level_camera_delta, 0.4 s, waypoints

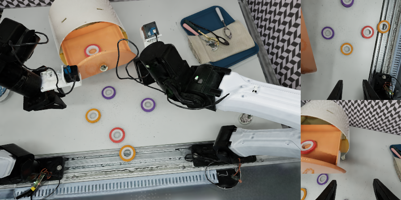R -10 493 365, -34 49 80, 92 -2 40, 62. L -248 520 241, 34 94 5, 24 -3 -97, 31. Camera 713, -1 91 42, 100 1 0

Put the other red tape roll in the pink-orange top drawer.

R502495499500499502499 L543544474502498501499
